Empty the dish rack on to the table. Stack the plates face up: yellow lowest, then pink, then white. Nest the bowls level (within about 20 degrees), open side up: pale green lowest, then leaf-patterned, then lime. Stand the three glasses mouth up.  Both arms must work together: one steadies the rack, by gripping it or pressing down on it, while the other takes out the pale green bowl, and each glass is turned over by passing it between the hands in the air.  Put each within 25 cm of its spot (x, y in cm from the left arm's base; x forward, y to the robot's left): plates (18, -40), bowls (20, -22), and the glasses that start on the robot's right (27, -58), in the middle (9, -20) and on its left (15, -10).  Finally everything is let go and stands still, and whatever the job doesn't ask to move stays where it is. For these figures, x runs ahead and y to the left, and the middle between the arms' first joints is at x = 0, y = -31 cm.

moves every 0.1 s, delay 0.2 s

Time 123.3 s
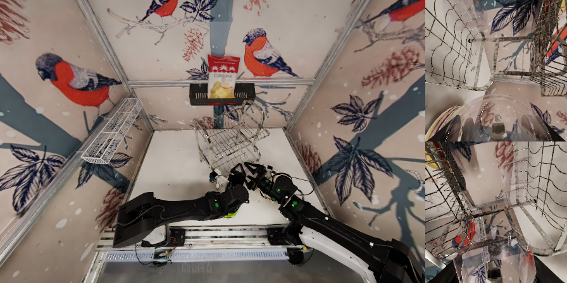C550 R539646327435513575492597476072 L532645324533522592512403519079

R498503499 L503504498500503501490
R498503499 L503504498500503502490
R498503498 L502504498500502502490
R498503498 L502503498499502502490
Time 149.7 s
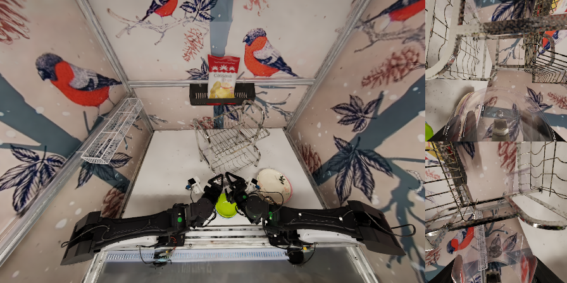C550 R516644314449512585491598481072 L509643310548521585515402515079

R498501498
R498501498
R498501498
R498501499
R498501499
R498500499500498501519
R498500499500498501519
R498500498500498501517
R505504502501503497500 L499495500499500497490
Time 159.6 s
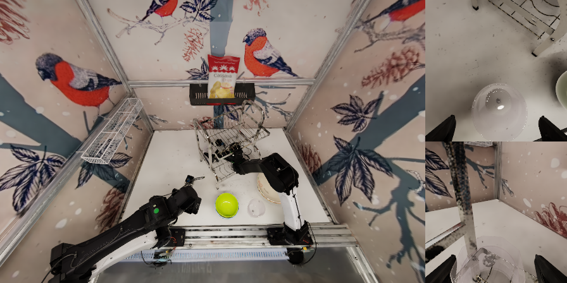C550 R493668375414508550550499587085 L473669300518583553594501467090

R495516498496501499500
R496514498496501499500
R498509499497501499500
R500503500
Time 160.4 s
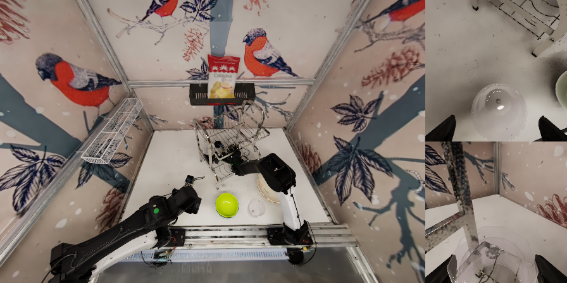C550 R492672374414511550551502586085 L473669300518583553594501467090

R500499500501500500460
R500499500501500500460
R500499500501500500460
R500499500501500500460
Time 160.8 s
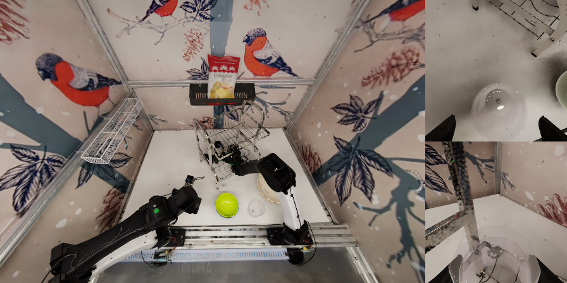C550 R492672374414511550550503586071 L473669300518583553594501467090

R500499500501500500460
R501496500
R501493499
R501487498501500501490
R502481498502500502490
R502478497502500502490
R503475497502500503490
R503476497502500503490
R503476497503500503490
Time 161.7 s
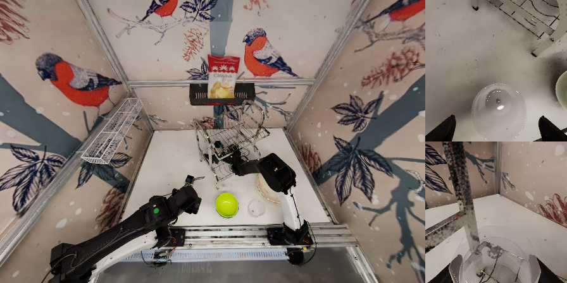C550 R492672374414512550550503586071 L473669300518583553594501467090

R502476497503500503490
R502476497503500503490
R502476497503500503490
R502476497503500503490
R502477498503500503490
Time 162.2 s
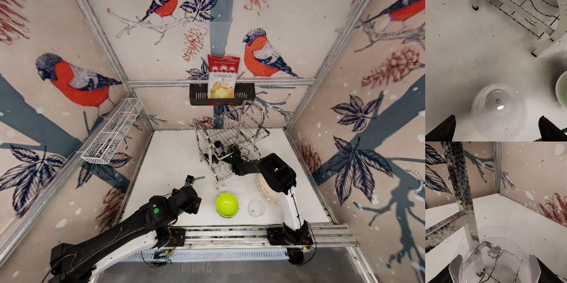C550 R492672374414513550551503586071 L473669300518583553594501467090

R500477499504500504490
R500479500505500504490
R499485500504500503490
R499491501504500502490
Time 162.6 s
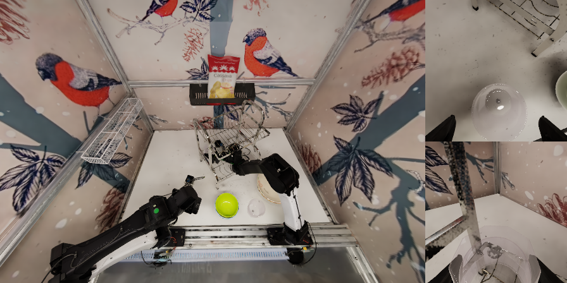C550 R493669373414512550551504586071 L473669300518583553594501467090

R499494501503500502490
R499495500
R499497500
hold
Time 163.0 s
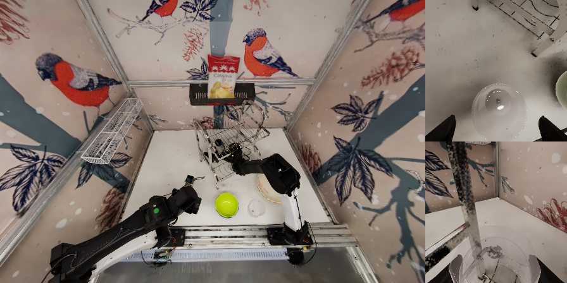C550 R493666373414509550551502586071 L473669300518583553594501467090

hold
R500502500
R500503500
R500503500
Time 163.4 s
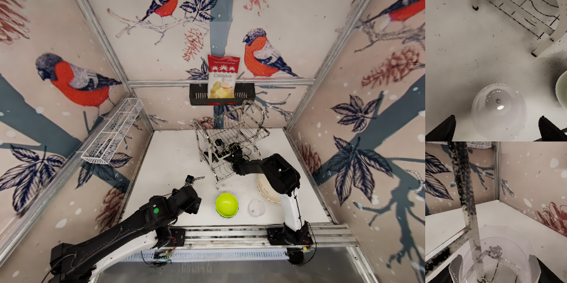C550 R492665373414508550551502586071 L473669300518583553594501467090

R500503500
R500503500
R500503500
R500503500
R504501498
R508499497
R513496494
R518489493
R522483491502500502490
R525481490504499503490
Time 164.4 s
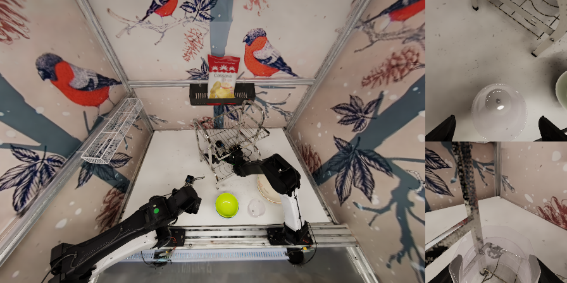C550 R494669370414512550551503586071 L473669300518583553594501467090

R529485490504499503490
R530490488503499502490
R530493486502499502490
R528492484503498502490
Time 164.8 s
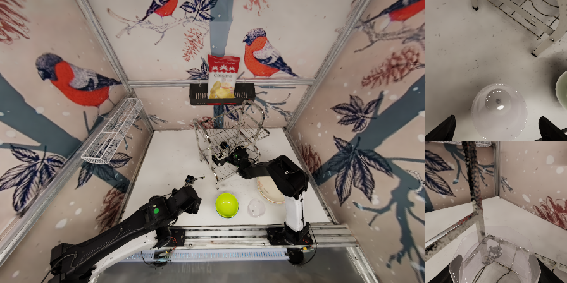C550 R502667367415510551552503586071 L473669300518583553594501467090

R528491484503498503490
R528490485503498503490
R527487483503498502490
R526483480503498502490
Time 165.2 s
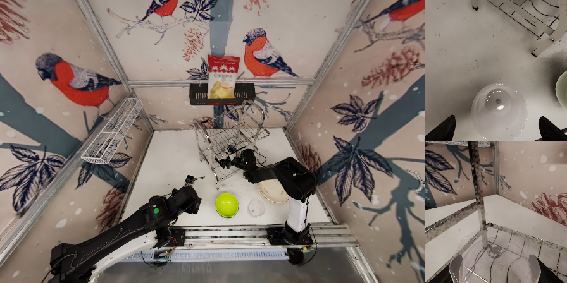C550 R513667361415509552552503585071 L473669300518583553594501467090

R523477477503497502490
R522473475502497501490
R521472475
R521475475
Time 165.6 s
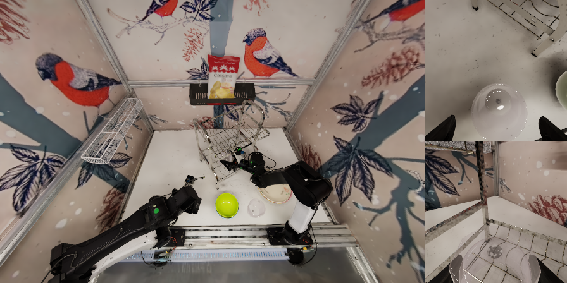C550 R519660355415506551552502586071 L473669300518583553594501467090

R523485470496498497490
R526495466494498496490
R532506457492499494490
R536511451491499493490
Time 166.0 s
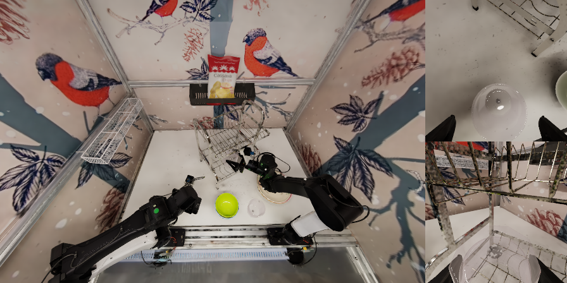C550 R526647345414501551551499586071 L473669300518583553594501467090

R526515457485500498490
R514516465479502503490
R497521480469504509490
R487525490462507514490
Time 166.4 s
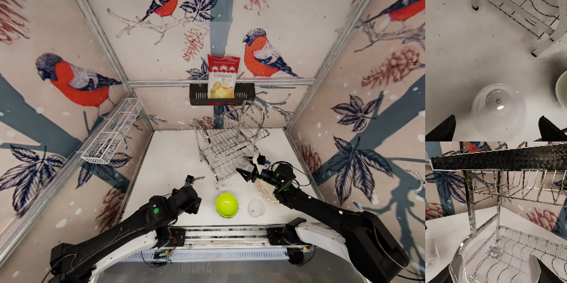C550 R536642330415500552552501585071 L473669300518583553594501467090

R482522497459509518490 L503495501500498498500
R484519502460512520490 L506490503501495496500
R487515504461514521490 L514480504503489490500
R489513505463515522490 L522469507506483485500
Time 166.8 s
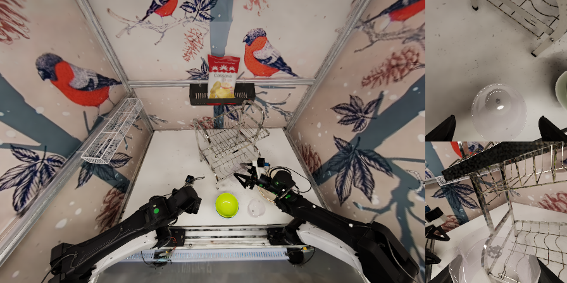C550 R529644324415503553550536579072 L474669300518583553595500467090

R490510504466515523490 L530466504507479479500
R491508504468515523490 L533467501507476475500
R492506504470515524490 L534472495506476469500
R492504504471515524490 L535474492506476465500
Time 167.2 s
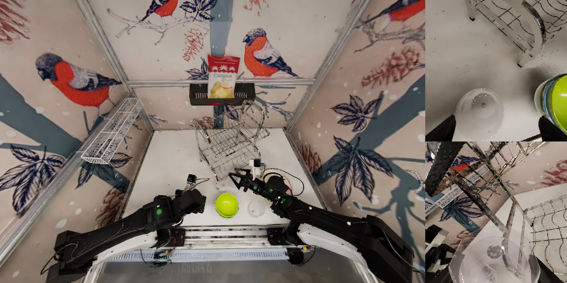C550 R523646321421504561545572553072 L484661298525576560597484479090

R492502504472515525490 L533475490505476461500
R491500504473515525490 L531475489505477458500
R490496504474516526490 L525475492504477457500
R488493504474517528490 L520476495503477457500
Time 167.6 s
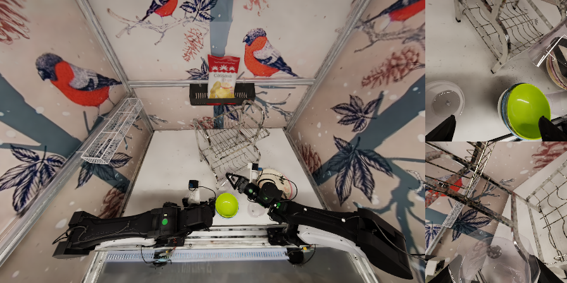C550 R519648319426506567533590529072 L495656293538564566590457490090

R487490502474518531490 L514473502502476456500
R487490501473518532490 L511469505501477456500
R489493501474518531490 L507468512501477457500
R491496500476518530490 L505467517501477458500
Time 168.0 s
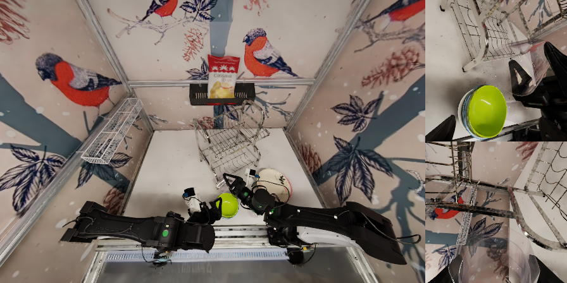C550 R514647315434506575506600498072 L502648290548543576562421505090

R494499502481515523490 L504474520500481468500
R497502503486512516490 L504481521500486477500
R500502506492509509490 L502489516500490487500
R499502506496507504490 L501496510501494493500
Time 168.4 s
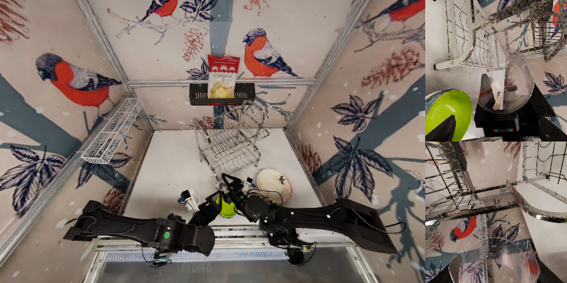C550 R512645313442505581482596481072 L504641294547528584533407513090

R497503505498504500490 L500499505501497497500
R496503504499503498490 L499501504
R495503504499502498490 L498501504
R494503503499501497490 L498501504
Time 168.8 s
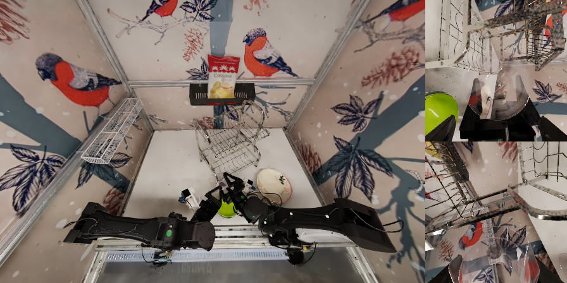C550 R513645314445505583477595479072 L505640295546526585528405514090

R495504502499501497490 L498502503
R498506501500500497490 L498502502
R499507501500500496490 L499502501
R500506500500500497490
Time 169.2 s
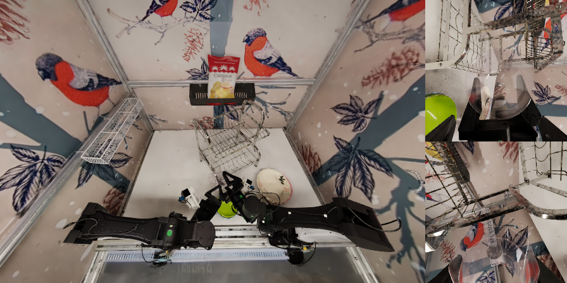C550 R511645315446505584476595479072 L504640296545525586528405514090

R500504500
R501502500
R501502500
hold
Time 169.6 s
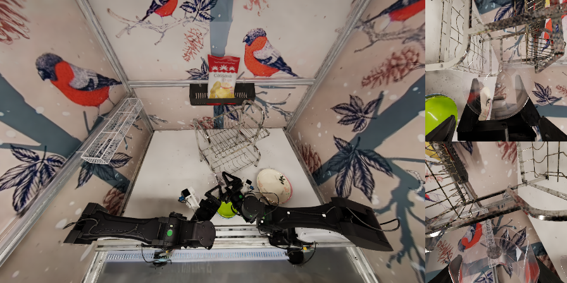C550 R511646315446506584478595479072 L504640296544525586529405513090

hold
L500501505
L501502510
L503504517
L506503518499503499500
L509501512498505498500
L511499509498506498500
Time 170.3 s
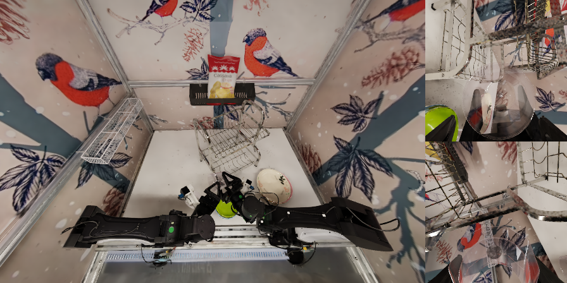C550 R511646315446506584478595479072 L502642303539526589530406514090

L513500508498507498500
L511501507499506498500
L511501506499506498500
L511500504499506497500
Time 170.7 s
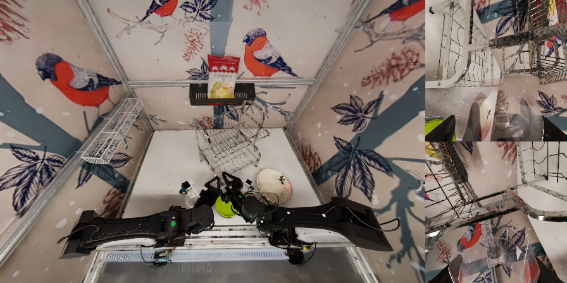C550 R511646315446506584478595479072 L503643307539526588531406515090

L510498505499506497500
L510499504499506497500
L510498502499505497500
L510498502499505497500
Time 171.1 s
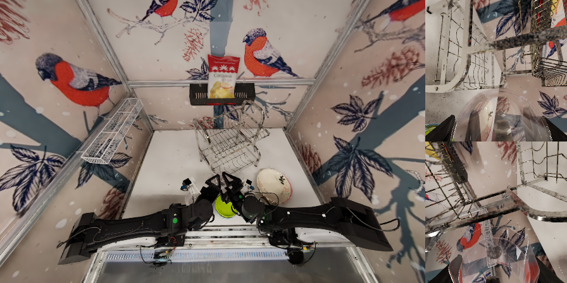C550 R511646315446506584479595479072 L503644310540527588531406515090

L509498502499505497500
L508497501499505497460
L508497499500505497460
L508498497499505498460
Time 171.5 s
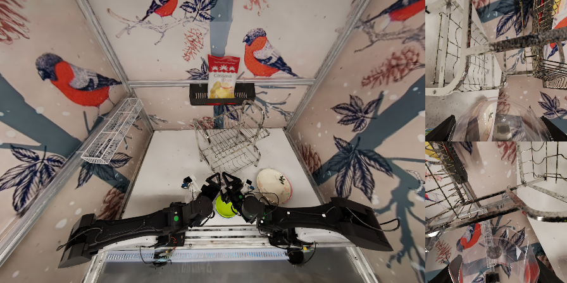C550 R511646314446507584479596479072 L504644312540527588530406515079

L508498497499504498460
L507498497499504498460
L507498497499504498490
L507498497499504498490
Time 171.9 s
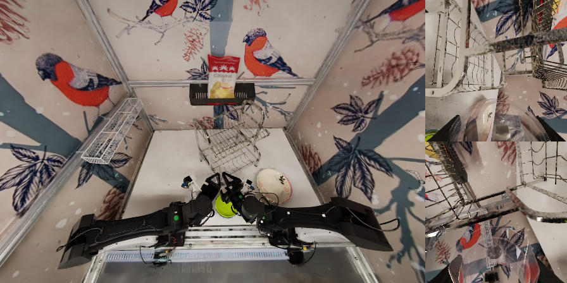C550 R511646315446507584479596479072 L504644312541526587530406514079

L507498497499504498490
L506498497499504498490
L506498497500503498490
L505498497500503498490
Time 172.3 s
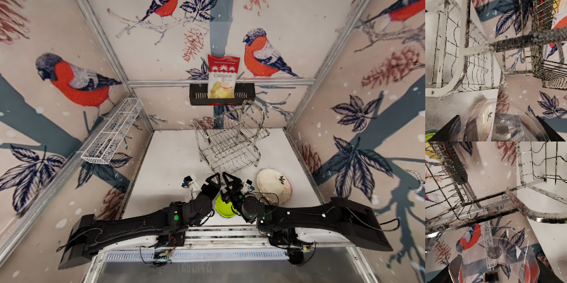C550 R512646315447506584479596479072 L504644312541527587530406514079

L504498498
R499499500 L504498498
R498498500 L504498498
R498499499 L503498498
R498499499 L503498498
R499499500 L503498498
R499499500 L503498498
R498499499 L503498498
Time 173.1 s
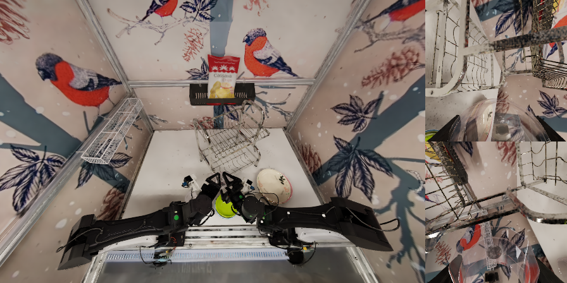C550 R512646315447506585479596479072 L504644312542526587530406514079

R498499499 L503498498
R498499500 L503498498
R499499500500499501519 L503498498
R499499500500499501519 L503498498
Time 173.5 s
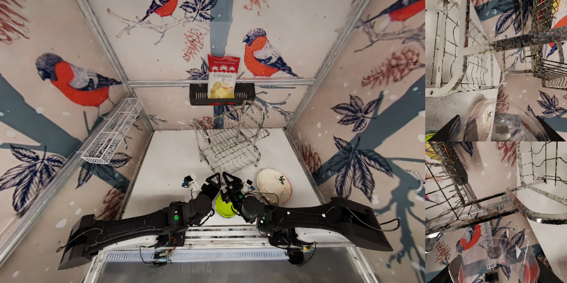C550 R512646315447506585479596480072 L504644312542526587530406514079

R498499499500499500518 L503498498
R501505500499501497500 L492496506501494499490
R502506501499502497500 L488496509502491500490
R502506502499502497500 L488496509502492500490
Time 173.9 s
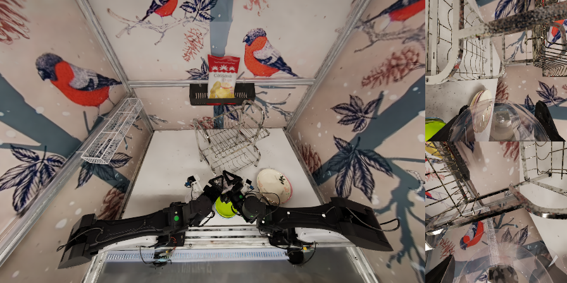C550 R511644314445504583476595480090 L508645309550528582530406514079

R506507503499502497500 L484495506502492500490
R510508504499502497500 L480493503502492500490
R521511506499501497500 L476490501501493502490
R532514507499501496500 L473489500500493504490
R543510506499503495500 L475489502498493508490
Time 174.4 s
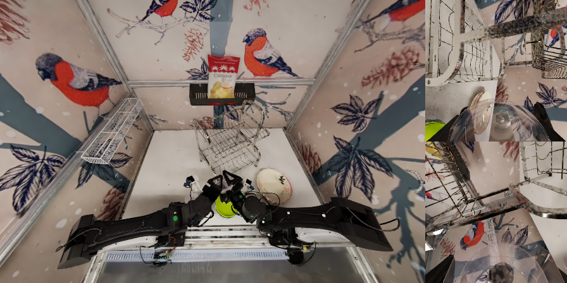C550 R513644315445503584475595480090 L505643309548527583529405514079

R545503502498505495500 L478487505496492512490
R542495499498506496500 L476484507495491515490
R540495499498508494500 L473487508494491519490
R530509500497508490500 L463490511493489522490
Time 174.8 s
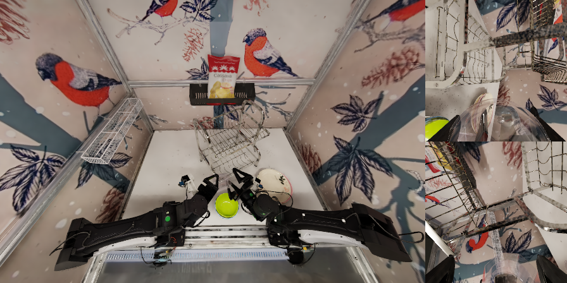C550 R526637316448499586469593482090 L501638309544534583537409518079

R522518501496507488500 L457491511492488524490
R513521502496505488500 L445493510490486527490
R508519502497504490500 L437496509489486529490
R506516502498503493500 L422506509488483532490
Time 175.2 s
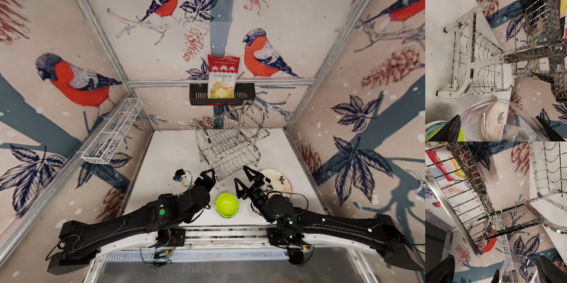C550 R532636315452502588471594482090 L491633313528547584550419530079

R505514502498502494500 L412516508487481534490
R504513501498502494500 L410535507487482535490
R504513501498502494500 L413545506487483534490
R504510501499502496500 L424555502486487531490
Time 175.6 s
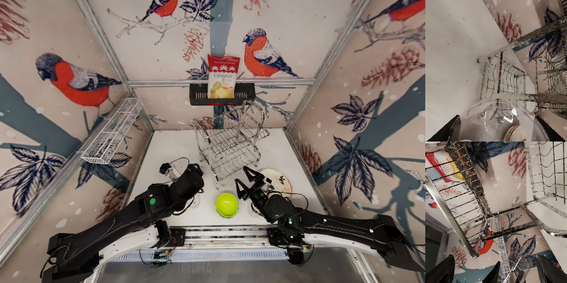C550 R532637315453504588474595482090 L468638318496560580560437550079

R503507501499501497500 L435561500483490530490
R502506501 L447559496478493527490
R502505500 L453554493474495524490
R501504500 L463552488470496521490
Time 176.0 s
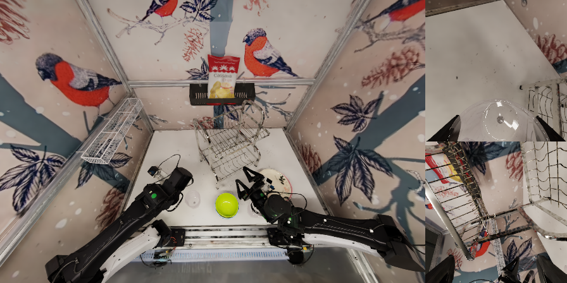C550 R533639316454506589476595481090 L449656319471568567563461567079

R501502500 L468553482466496519490
L478548482474498514490
L483541483482499510490
L487532485490500508490
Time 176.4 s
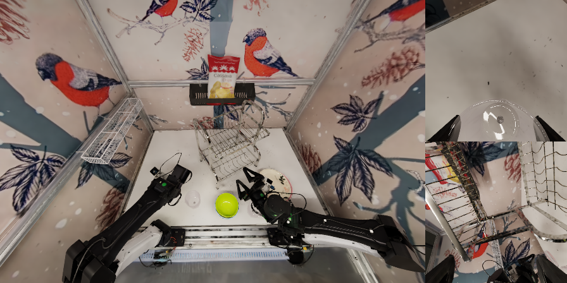C550 R533640316454507589477595481090 L441672318457579544563491577079

L488525489493500507490
L488517491494500507490
L488510491494500507490
L487506490494499507490
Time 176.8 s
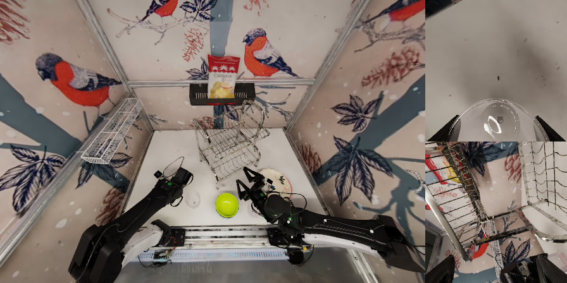C550 R533640316454506589477595481090 L441681317458580542564493577079

L486506488494499508490
L485506486493499508490
L485505485492499509490
L485504485492499509514
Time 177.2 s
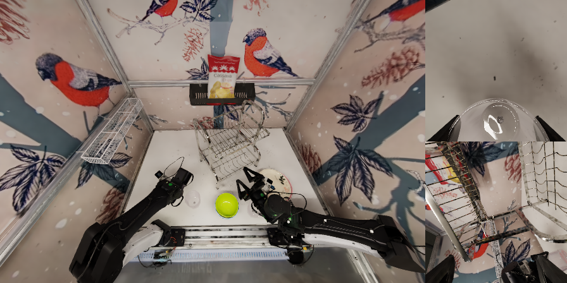C550 R533640316454506589477595481090 L441682318459580543564492576079

L485503486492499509513
L485503486492499509512
L485503485492499509500
L487503486493499508500
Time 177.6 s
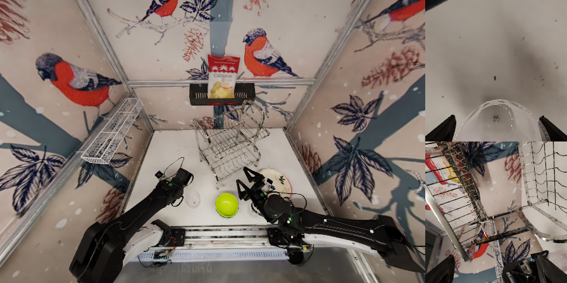C550 R533640316454506589477595481090 L441682318458580543564492577090

L489503487493500506500
L491503488494500504500
L494503491495500503500
L498499493497500502500
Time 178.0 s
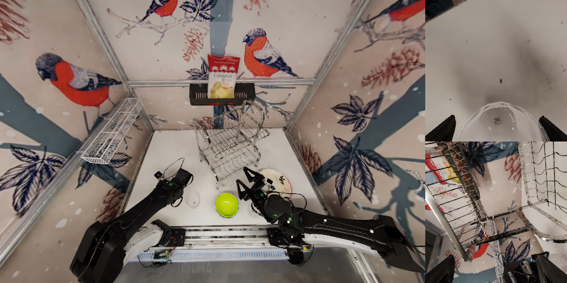C550 R533640316454506589477595481090 L439682316454579540564498577090

L501494495
L503485496
L505476499
L509463501503500497500
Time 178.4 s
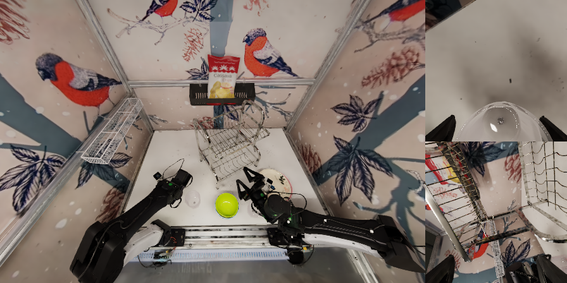C550 R533640316454506589477595481090 L437682313450579535563505577090

L511454501504499497500
L511452499504499497500
L509455496503499498500
L506466494502498498500
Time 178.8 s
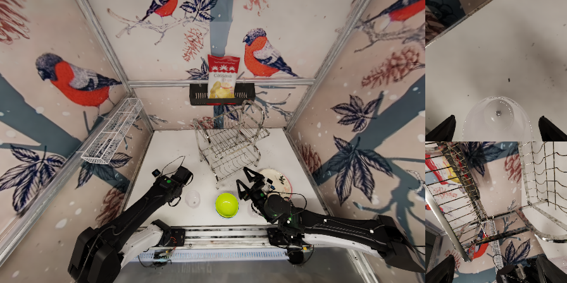C550 R533640316454506589477595481090 L439670313452579537564504576090

L504475494501498498500
L503485496502498498500
L504490499502499497500
L505493502503499497500
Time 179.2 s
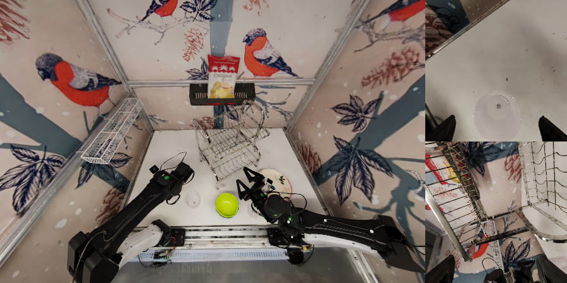C550 R533640316454506589477595481090 L440663311450579536564505577090

L506493504504499496500
L507493505505499496500
L507493506505499496500
L506494505504499496500
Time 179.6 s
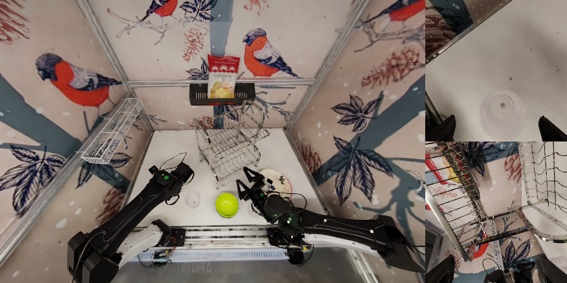C550 R533640316454506589477595481090 L440662311450579535563506577090

L504496503503500497500
L503499502
L503500501
L503501501
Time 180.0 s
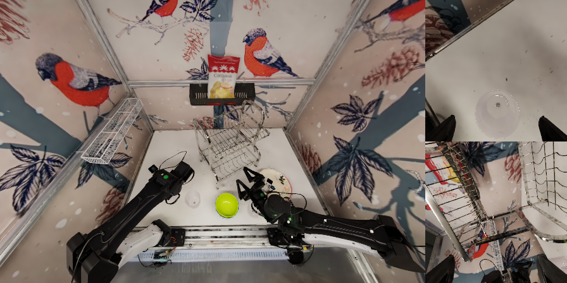C550 R533640316454506589477595481090 L440661312451579537563503578090

L502501501
hold
hold
hold
